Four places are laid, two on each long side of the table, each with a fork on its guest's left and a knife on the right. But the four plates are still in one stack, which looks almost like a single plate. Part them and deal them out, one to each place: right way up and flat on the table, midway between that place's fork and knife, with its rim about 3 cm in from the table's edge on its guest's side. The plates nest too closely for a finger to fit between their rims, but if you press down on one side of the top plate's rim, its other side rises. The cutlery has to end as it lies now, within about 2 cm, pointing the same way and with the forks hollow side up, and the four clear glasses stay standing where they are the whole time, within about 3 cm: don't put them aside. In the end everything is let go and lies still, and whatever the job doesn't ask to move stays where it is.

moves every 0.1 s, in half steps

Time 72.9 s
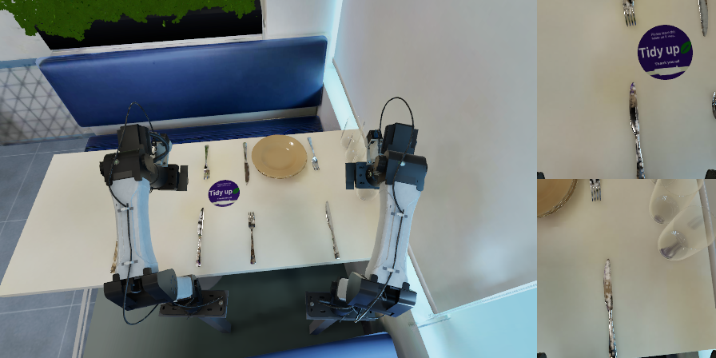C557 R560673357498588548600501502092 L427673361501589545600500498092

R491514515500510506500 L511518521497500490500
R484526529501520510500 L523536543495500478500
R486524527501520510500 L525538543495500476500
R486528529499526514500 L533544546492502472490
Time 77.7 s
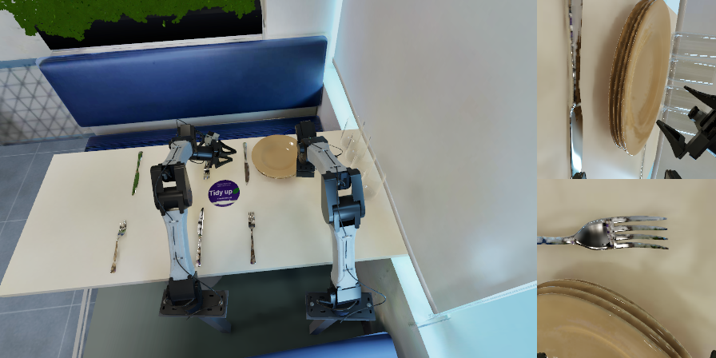C557 R527734420500590544497544410092 L460727427588542524540409512046

R497492516506502498500
R497492516506502498500
R499492512
R500494508
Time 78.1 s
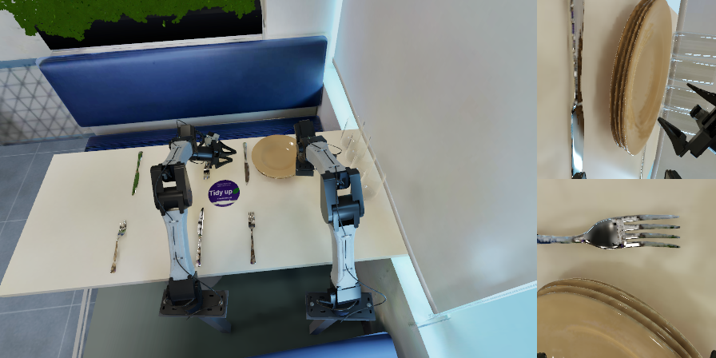C557 R526733422501589546497546411092 L460727427588542524540409513046

R500496504
hold
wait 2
R498504494498500502500
R497506486
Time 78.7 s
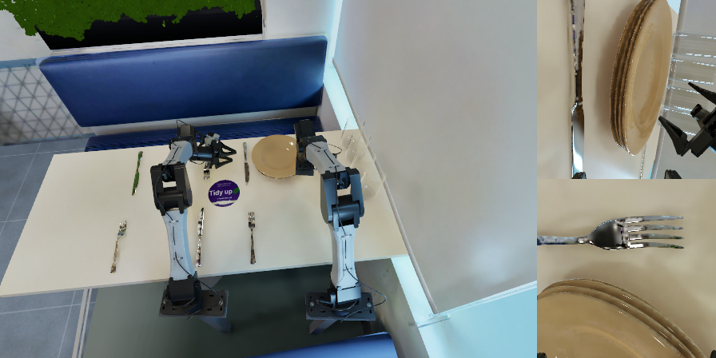C557 R526733423502588547497547412092 L460727427588542524540409513046

R497526486494500502500
R497546484490498501500
R499560482488498501500
R499566480486498501500
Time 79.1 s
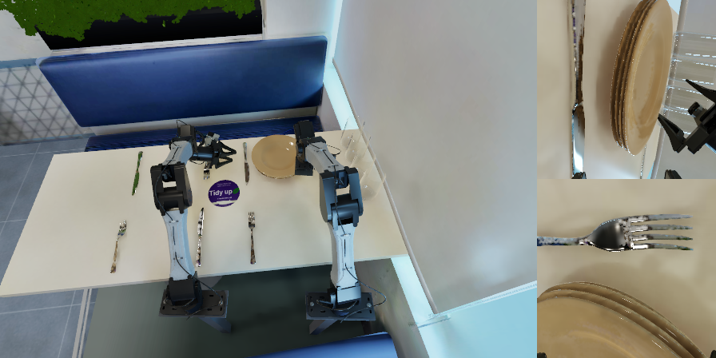C557 R526736424502588547496547412092 L460728427587542524540409513046

R501562476486498501500
R500554474488498501500
R500552470486498501500
R502556464484498501500
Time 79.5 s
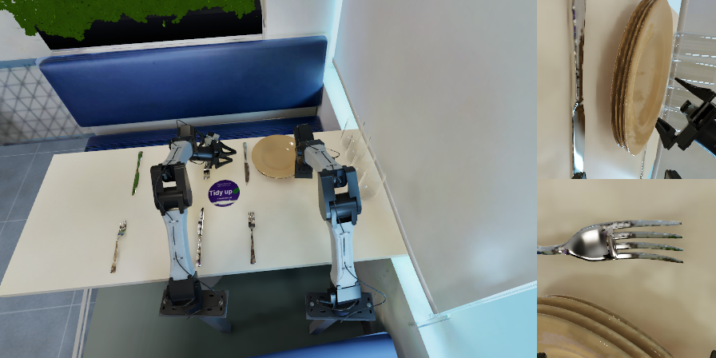C557 R526741423502589545496545411092 L460728427587542524540409513046

R502558462480498501500
R502560462476498501500
R502556462472498502500
R500556464472498502500
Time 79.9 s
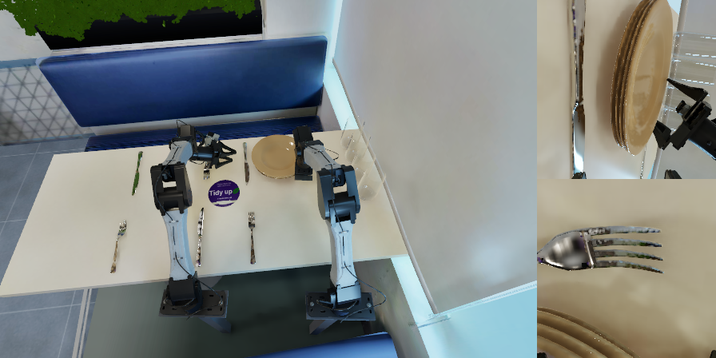C557 R526744422503591541497541409092 L460728427587542524540409513046

R502560464472498502500
R502562462472498504500
R502566460468498504500
R501572456466498504500
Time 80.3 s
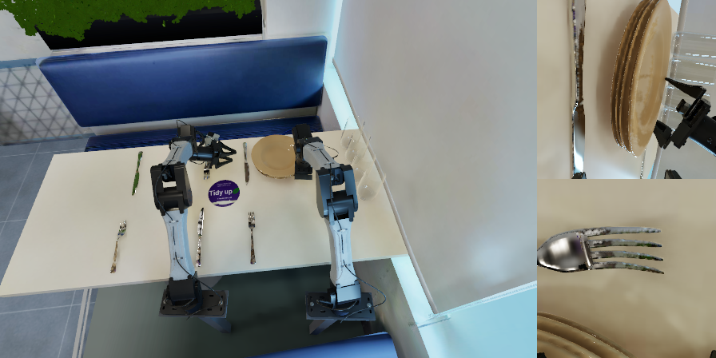C557 R526744422503593537497537407092 L460728427587542524540409513046

R499574454466498504500
R501572454470498504500
R499572454470498504500
R501572452472498504500
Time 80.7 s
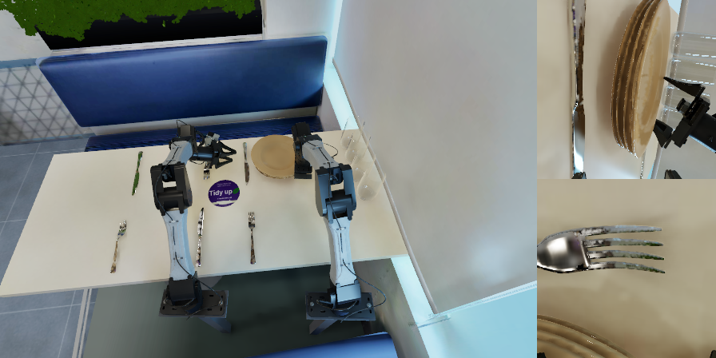C557 R526745422504594534497534406092 L460728427587542524540409513046

R501572452474498504500
R501572452474498504500
R501572452474498504500
R501572452474498504500
R501572452474498504500
R501572452474498504500
R501572452474498504500
R495570454474494506500
R489568457472488508500
R477566457473478510500 L502500500
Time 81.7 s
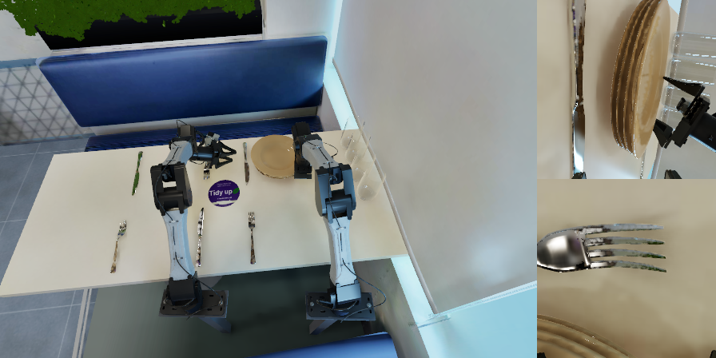C557 R526745422503594533499533406092 L460728427587542524540409513046

R467564456473468512500 L504500498
R469562458475466510500 L510500497
R471560458475466510500 L518498497
R475558457475470510500 L522494497
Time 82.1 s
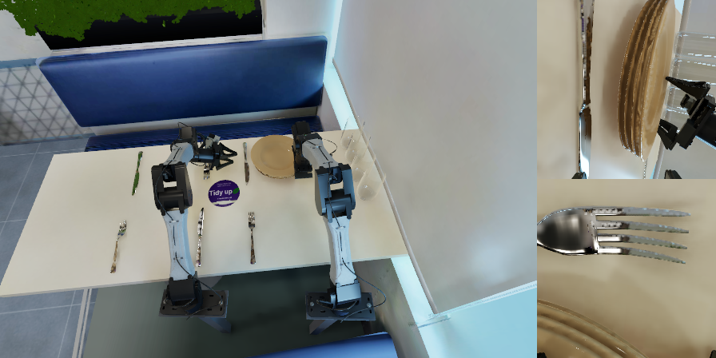C557 R524745422498595531510531406092 L461730426587542524540409513046

R477558457474472508500 L524486495
R482556459476476507500 L520480497
R482556459476474507500 L516476499
R481556457476472505500 L516476501
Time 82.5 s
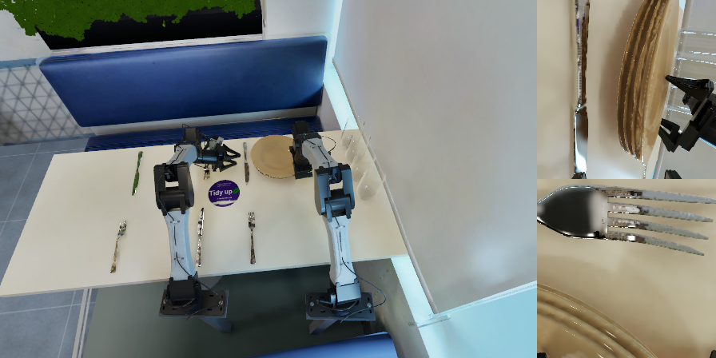C557 R522745422495595529519530406092 L464731426588542523540409513046

R483556457476472505500 L514478499
R483556457476470505500 L510480499
R485556457476474505500 L506480502
R488556459476476503500 L502480502
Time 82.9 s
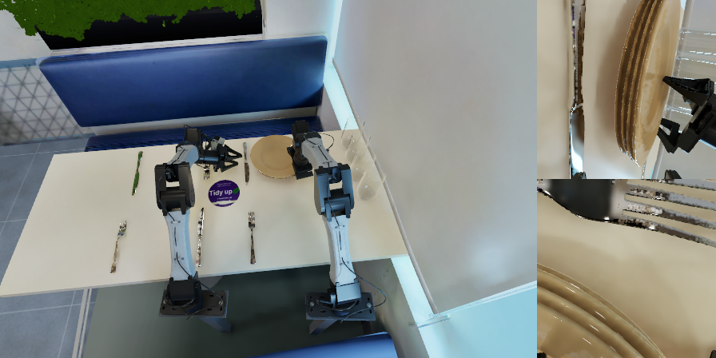C557 R520745421492596527529528409092 L465731425588542523540410514046

R491556458476482503500 L502478502
R494556460478488503500 L502480502
R494556460478492505500 L502488502
R496556460478494503500 L502496502
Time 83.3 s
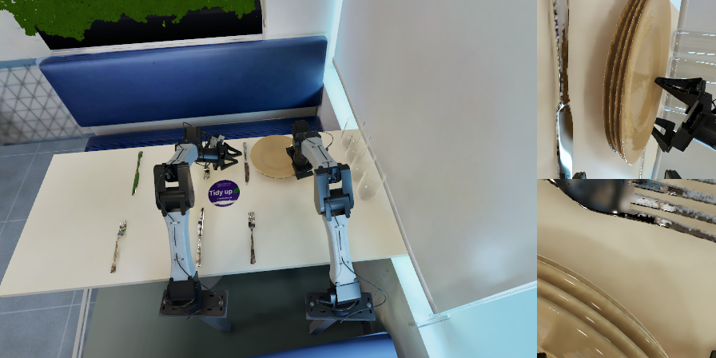C557 R519745421491596526533528410092 L465728426587542524540409513046

R496554460478494503500
R496554460478494503500
R496554460478494505500
R496556460478496505500
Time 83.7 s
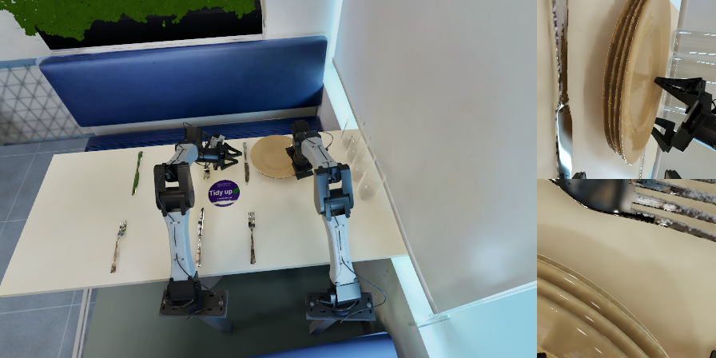C557 R519745421491596526533528410092 L465728426587542524540409513046

R499534476492500506500
R501512490504504508500
R505496490510510507500
R511482485510516507500
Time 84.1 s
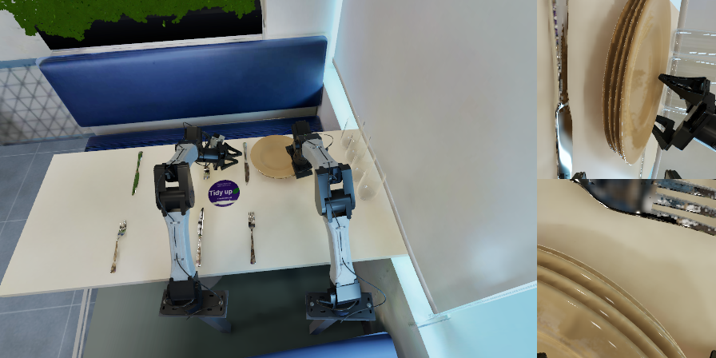C557 R519744423489594533531535412092 L465728426587542524540409513046

R521480479500528506500
R529478478494538504500
R533478482490544503500
R537476486488550501500
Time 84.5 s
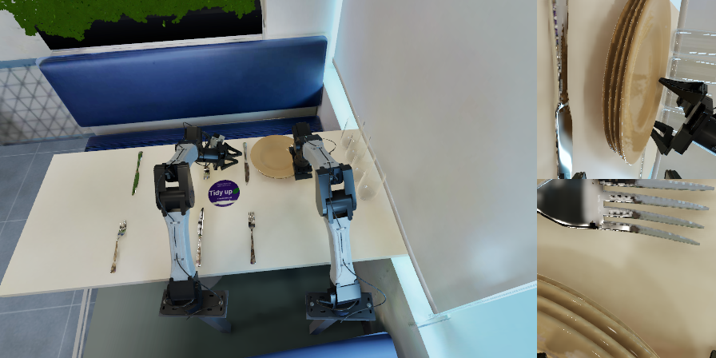C557 R522744420494595531515531406092 L465728426587542524540409513046

R530476498492544500500
R526488506494538500500
R522516499490526501500
R517534491488516499500
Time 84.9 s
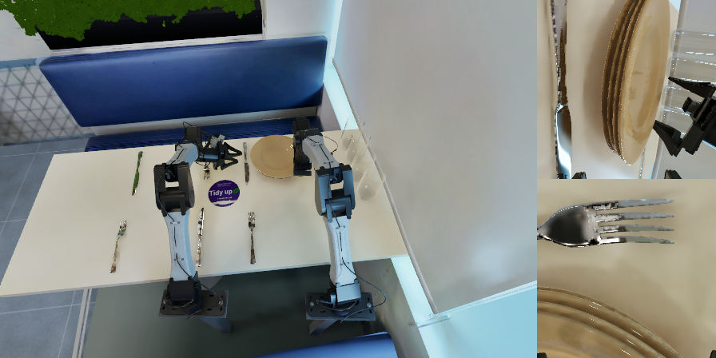C557 R524742422499596529500529404092 L465728426587542524540409512046

R517538485488510499500
R515538481488506499500 L500504498
R515526483490504499500 L500504498
R515534479488504499500 L500504498
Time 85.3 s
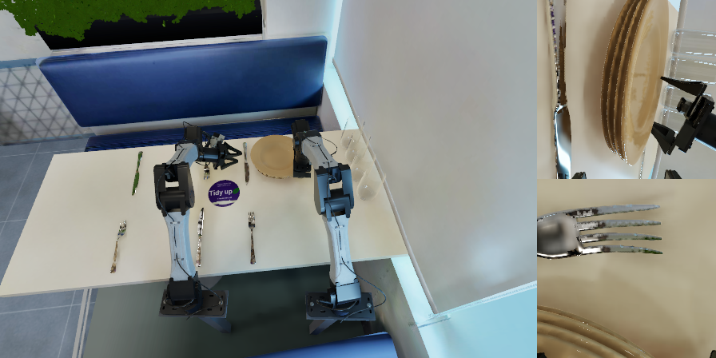C557 R524744421499596527498527404092 L465728426587542524540409512046

R515542475486502499500 L500504498
R516548471484502499500 L500504498
R514548471484502499500 L500504498
R514554469482502499500 L500504498
R516560465480502499500 L500504498
R516564463480502499500
R516568461478502499500
R516568461478502499500 L500504498
R516568461478502499500 L500504498
R516568461478502499500
R516568461478502499500 L500504498
R516568461478502499500
R516568461478502499500
R516568461478502499500
R516568461478502499500
R516568461478502499500
R516568461478502499500
R516566461478502499500
R516568461478502499500
R508568459478494499500
R501570458476484501500
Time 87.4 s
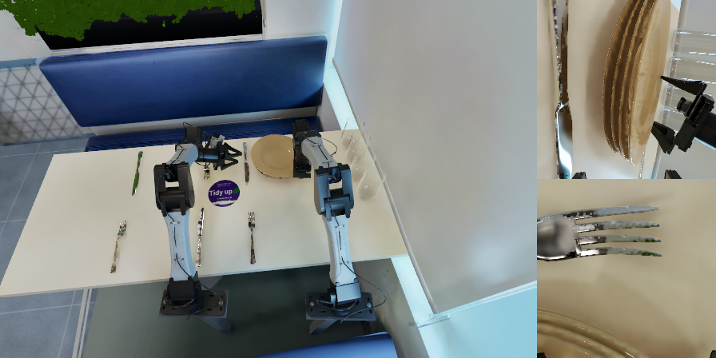C557 R524745421500596527499527404092 L465728426587542524540409513046

R495572456474478502500
R491576454472472504500
R485574455470468504500
R479572453470468506500
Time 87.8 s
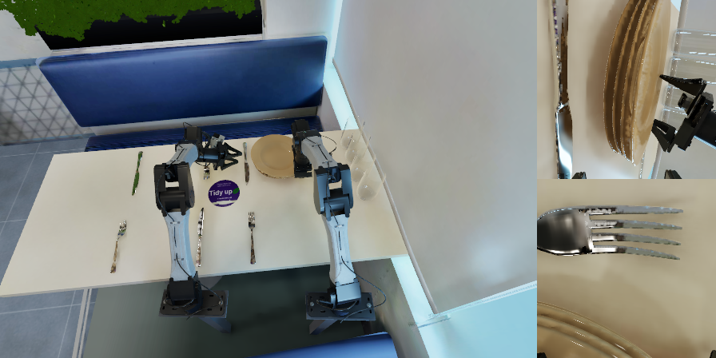C557 R524745422499596527508527404092 L465728426587542524540409513046

R479572453470472508500
R481574451470472508500
R481574449468470508500
R481574447468468508500
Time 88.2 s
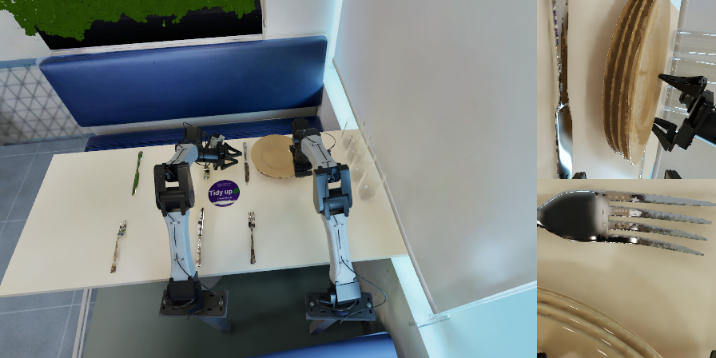C557 R522745422497597525518525405092 L465728426587542524540409513046

R481576447468468508500
R481576447468468506500
R483576447466466506500
R489572447470470502500
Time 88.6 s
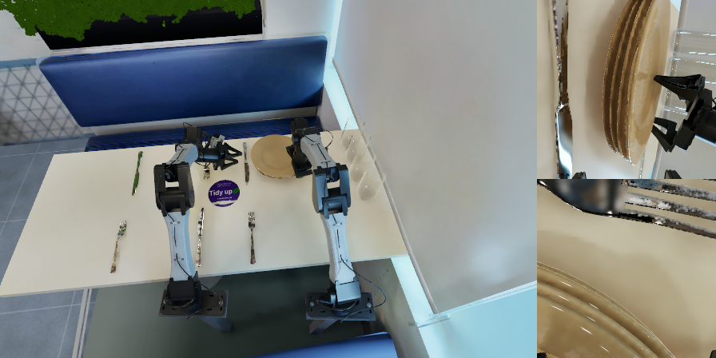C557 R519746421491597521530523407092 L465728426587542524540409513046

R491572448472472502500
R495570448474480500500
R497570450474486500500
R499568450474490500500
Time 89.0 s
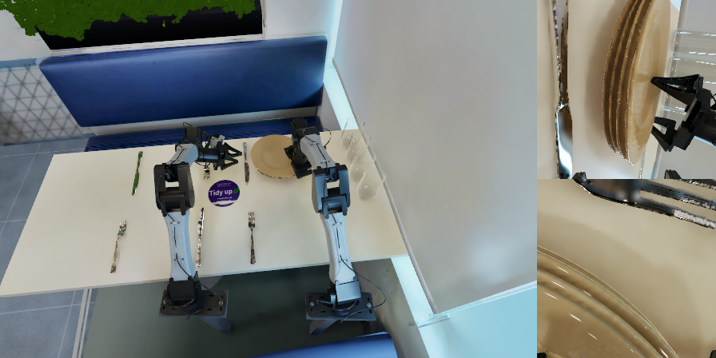C557 R518746420489598520537522410092 L465728426587542524540409513046

R501568452474494500500
R501566452474494500500
R501566452474496500500
R501566452474496500500
R503566452474496500500
R502544470484502499500
R503520488494510498500
R504494494502508500500
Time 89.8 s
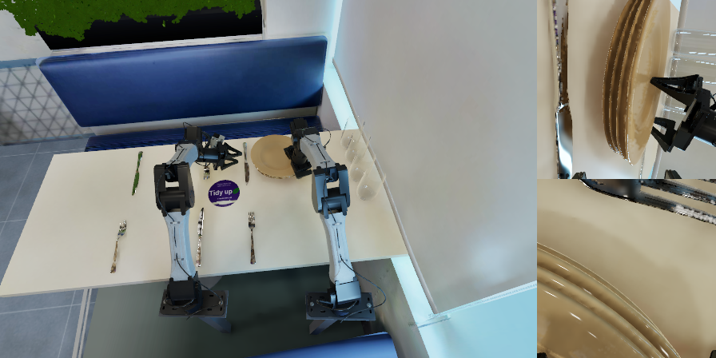C557 R518746420489597520537523410092 L465728426587542524540409513046

R506470496508508502500
R511452489510494503494
R513434485510480505494
R519424485513466509488
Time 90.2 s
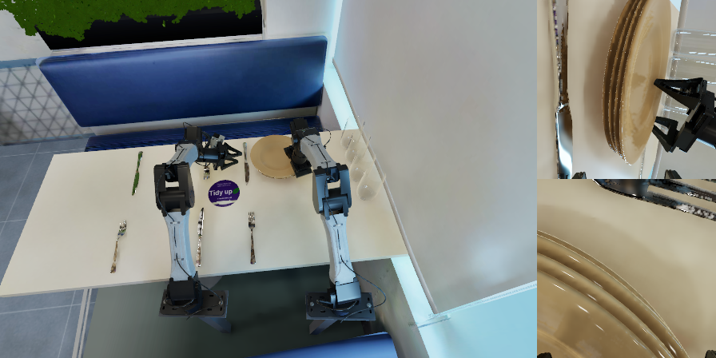C557 R518743420488596523539526412084 L465728426587542524540409513046

R523422487515454513491
R535438484515448515488
R539454480515444515491
R523468477509456513500
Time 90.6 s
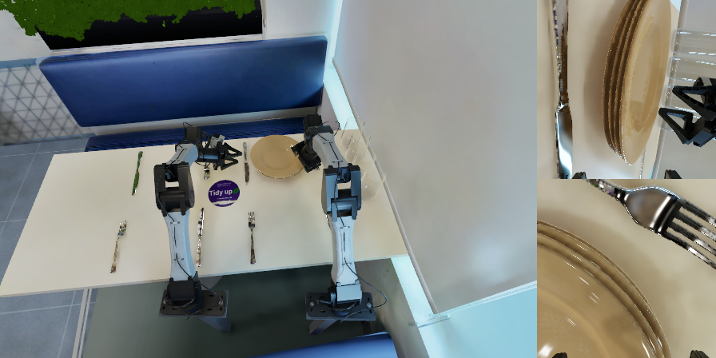C557 R524737420479594526554534423069 L465728426587542524540409513046

R515470475509458513491
R511466477511458513491
R511464477511460513500
R511464483511472511500
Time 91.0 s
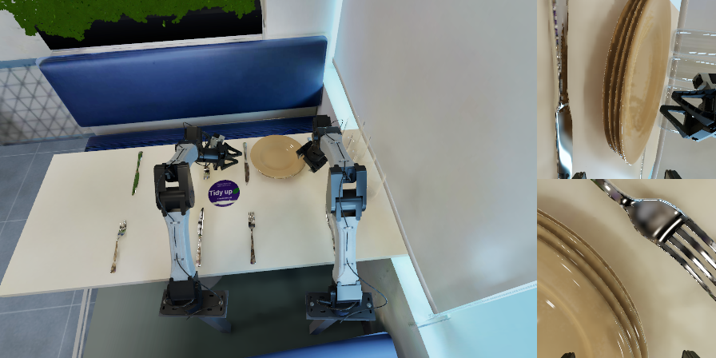C557 R527737419471592524565538434061 L465728426587542524540409513046

R509468483511474511495
R505474482511474511495
R505476482509474511500
R503478484507480510500
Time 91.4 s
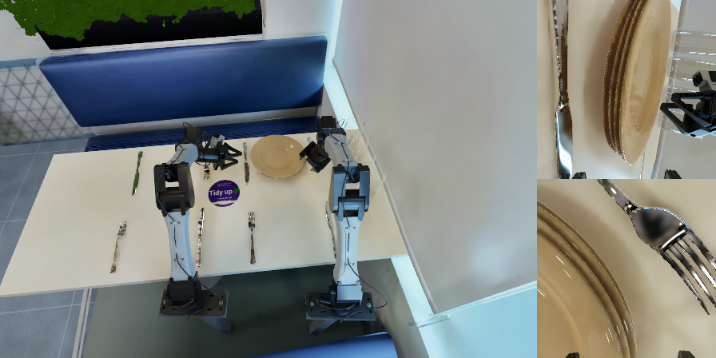C557 R528737418466591524570541442056 L465728426587542524540409513046

R499482486507486510500
R495484486504490508500
R497486484502492508500
R497482484502494508500
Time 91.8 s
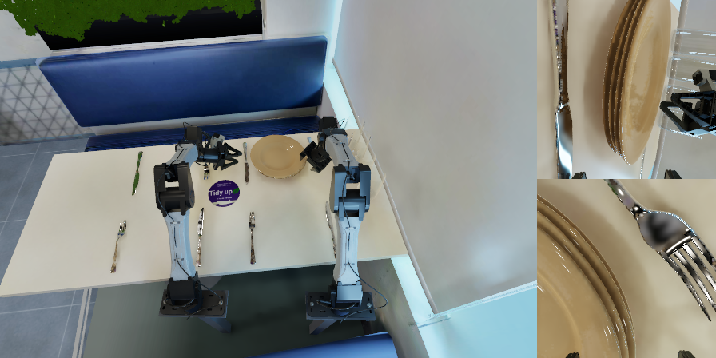C557 R528738418465590525572543445056 L465728426587542524540409513046

R497482484500494508500
R499482482500496508500
R499480484500496508500
R499480486500496506500
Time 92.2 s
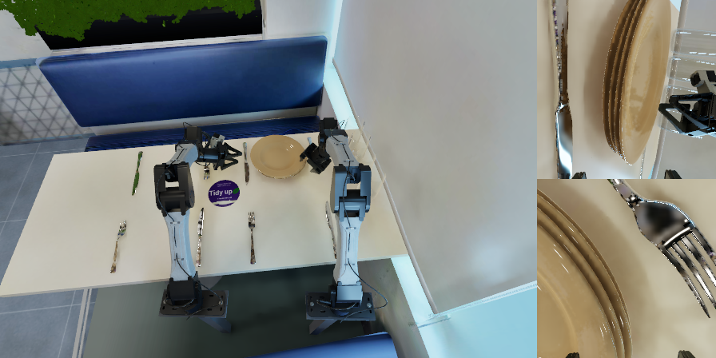C557 R528738417463590523572544446056 L465728426587542524540409513046

R500478494
R500484494
R500494496
R500504496
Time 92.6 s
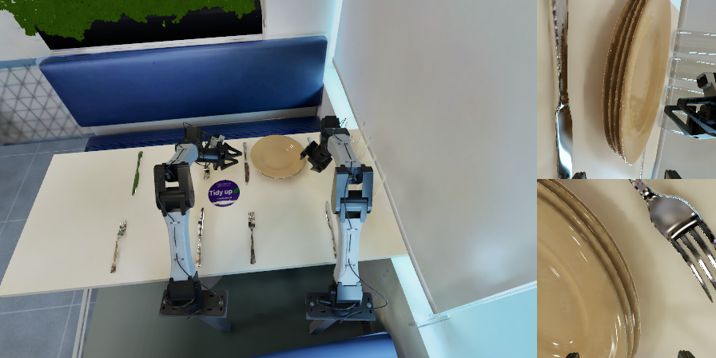C557 R527735416461589524572546448056 L465728426587542524540409513046

R502506498
R502506500
R502506500
R500506500
R500506500
R500506500
R500504500
R500504500
R500504500
R500504500
R500504500
R500504500
R500504500
R500504500
hold
R502522496
R504542492
R506550492 L500500502
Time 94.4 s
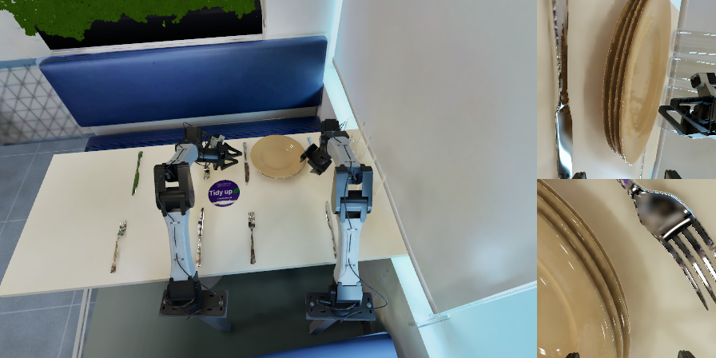C557 R527739415461589524572545447056 L465728426587542524540409513046

R506542494 L500500504500502500500
R506538498500502496500 L501500510
R508542494496502496500 L499500516502504500500
R511546489492502494500 L499498522504506500500
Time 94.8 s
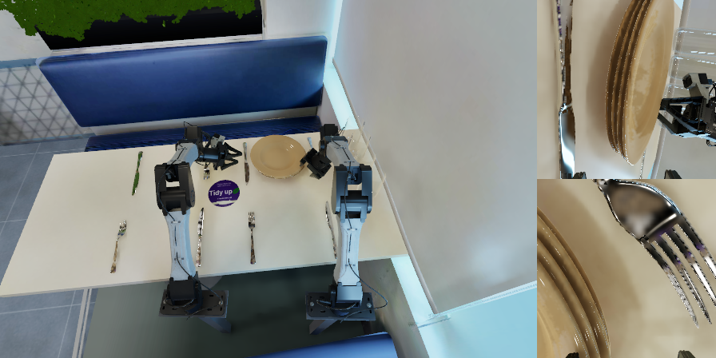C557 R528743414461589523572545447056 L465729426588543522541410514046

R511552487490502493500 L499496524504508500500
R511562483488502493500 L500494526506508498500
R509566481485502491500 L502494526508506498500
R503564484485502491500 L501492520508506498500
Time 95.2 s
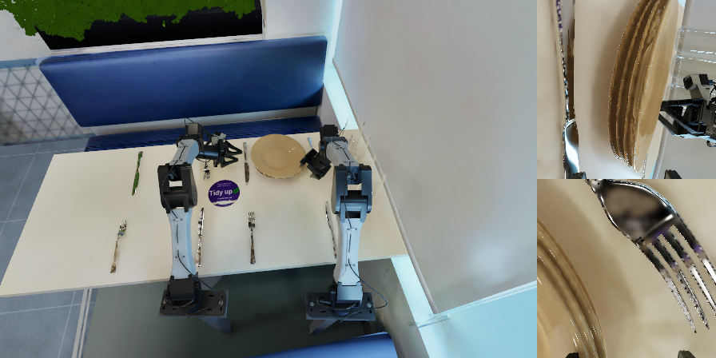C557 R528744414461589523572545447056 L465730429588543520542410513046

R495562486485502491500 L501492514504504498500
R491560490485500491500 L501490510506504498500
R484558495485500491500 L500492508
R480558497485500489500 L502492506
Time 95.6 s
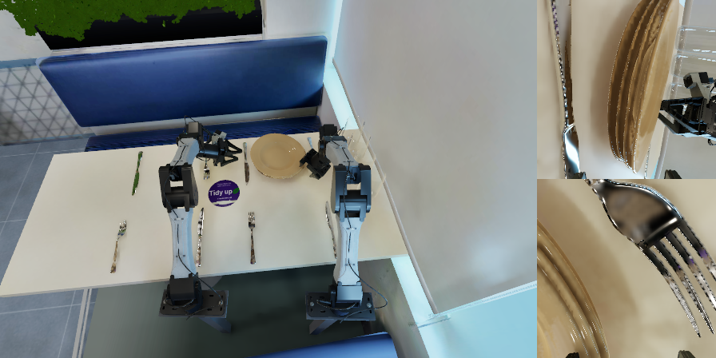C557 R527744415461590522572544447056 L465730430588543519542410511046

R476558495485500487500 L502492506
R476558493483500487500 L502492504
R476558493483500487500 L502494504
R476560493483500487500 L500496502
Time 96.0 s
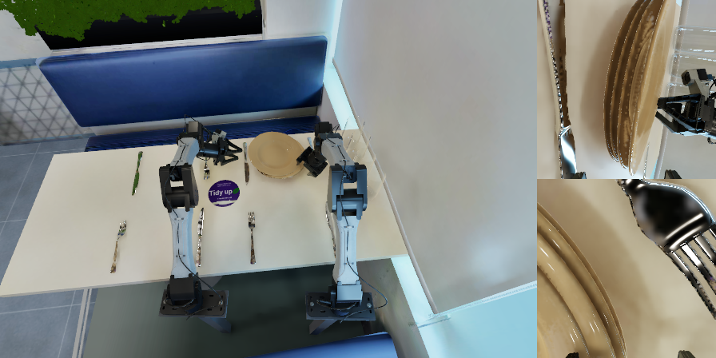C557 R525744417464591521573541446056 L465729430589542519541409510046

R476560493485498487500
R476560493485498489500
R477560491485500491500
R483560489485500491500
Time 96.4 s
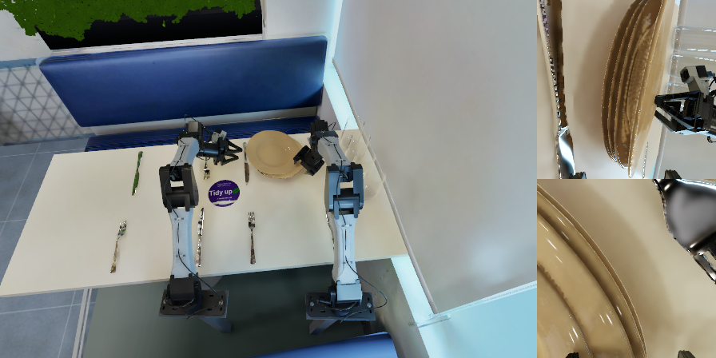C557 R522744418466592520574539445056 L465729431589542519541409509046

R487560485486500493500
R489560485488498493500
R489560483488498493500
R489560483488498493500
R489560483486498493500
R489560483486498493500
R489560483488498493500
R489560485488498493500 L516504501506502502500
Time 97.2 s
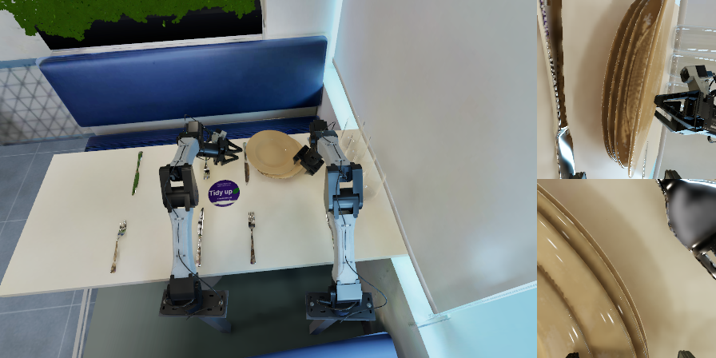C557 R522744418466592520574539445056 L465729431589542519541409509046

R489560483488498493500 L532506502512506503500
R489560483488498493500 L546510497514508503500
R489560483488498493500 L556512491510508503500
R489560483488498493500 L550508491506504504500
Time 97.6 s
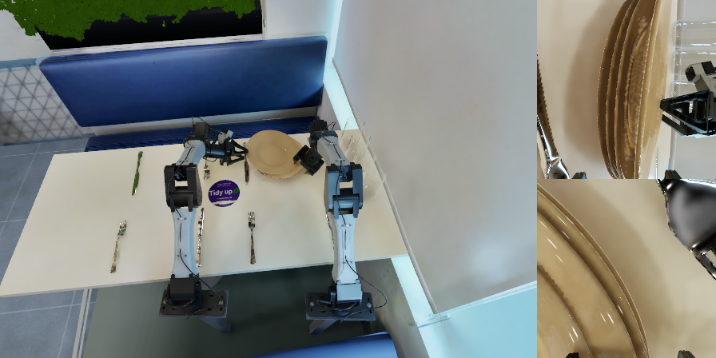C557 R522744418466592520574539445056 L472732432590540519542409498046

R489560483488498493500 L540498496
R489560483488498493500 L522488499498496504488
R489560483488498493500 L512482499496496502488
R495542486492500494500 L504480500498496502474
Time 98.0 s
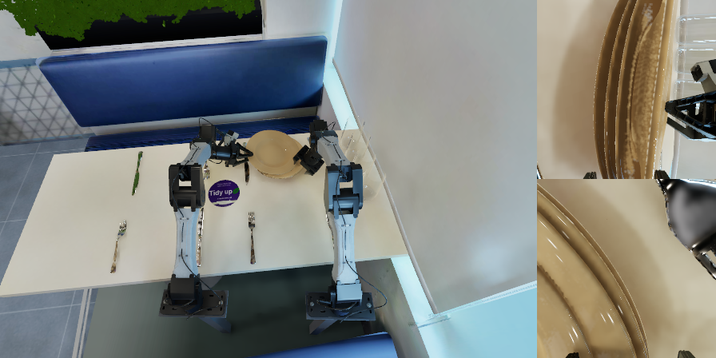C557 R522744418466592520574539445056 L476734431590541518542409498029

R503522490496500496500 L504478500500496502479
R504504494498500496500 L506480500500496502476
R504484496500500498500 L506482500500496504485
R514462493 L504484498498496506500
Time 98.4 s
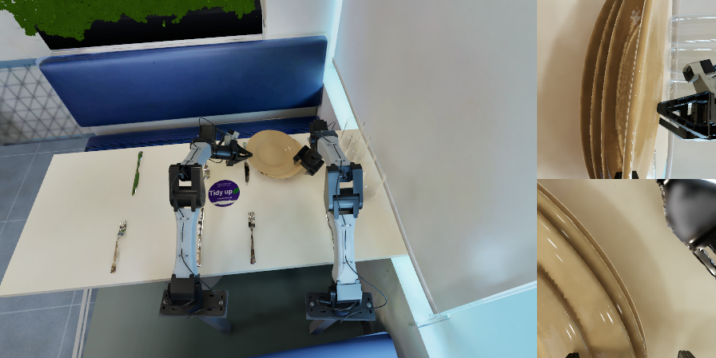C557 R522744417466592518574538445056 L477733432591538517539408498004

R518442493 L502484500501496510500
R514440499506500498500 L502484500501496510500
R521428511516500501500 L500470500494492508497
R525416515520500505500 L500456502490490509497
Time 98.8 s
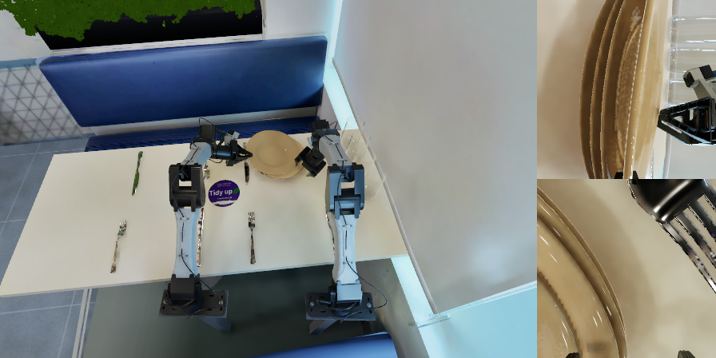C557 R524741414466593515574536443056 L477732431591538517538408501003

R527424510518498505500 L500448502488490507497
R520446505514498503500 L500442506494490508497
R510470497508496502500 L500438508496490508497
R502482496504496502500 L501436510498490508497
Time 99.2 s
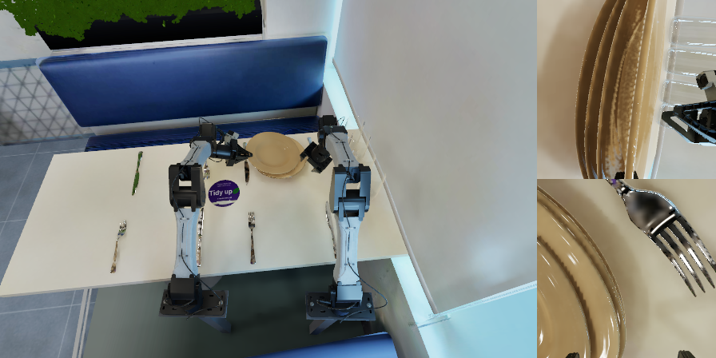C557 R528736415467592519573538444056 L477731431591539516539408509003

R502480498506496502500 L501434510500492506497
R500482502506498504500 L499430510502492506497
R496486502506498504500 L499428510504492506497
R494484506508498504500 L499428510504492504497
